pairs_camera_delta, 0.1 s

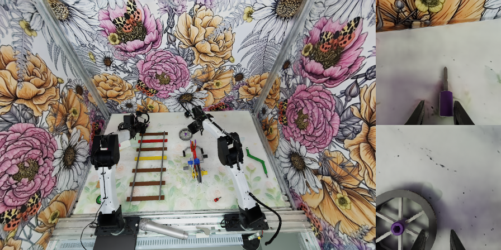R 28 28 1070, -32 24 92, 76 -51 40, 28. L -315 4 1107, 24 -18 95, 97 13 -22, 33. Camera 885, 0 -63 -77

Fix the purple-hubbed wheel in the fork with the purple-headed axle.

R: position x=-9 y=+5 z=+11 rotation rx=-0.3 ry=-1.2 rz=+0.2 grip=-1 | L: position x=+8 y=+2 z=+8 rotation rx=-0.7 ry=+0.1 rz=+0.5 grip=-1
